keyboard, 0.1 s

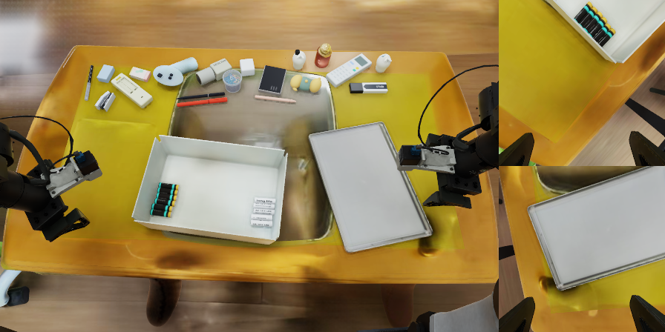R 352 647 283, -28 96 4, 9 -2 100, 91. L -341 652 235, 23 96 17, 59 0 -81, 92. Camera 818, 0 90 44, 100 0 0

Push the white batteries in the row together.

-
